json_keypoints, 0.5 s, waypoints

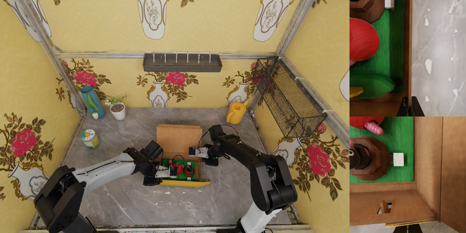R 332 -182 50, 13 33 -94, 99 -9 11, 0. L 224 37 66, -3 -38 -93, -100 7 0, 2. Camera -68 -16 845, 66 -2 -75, -2 -100 1
{"right": {"points": [316.0, -220.9, 162.3, 321.7, -181.0, 48.8, 341.6, -182.8, 51.0]}, "left": {"points": [226.8, 82.4, 176.8, 212.5, 37.7, 65.8, 235.0, 36.2, 65.8]}}

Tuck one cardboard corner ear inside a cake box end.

{"right": {"points": [309.9, -210.8, 169.8, 314.6, -166.6, 57.8, 334.5, -168.1, 59.9]}, "left": {"points": [226.7, 82.5, 176.8, 213.6, 37.7, 65.8, 233.6, 36.4, 65.8]}}
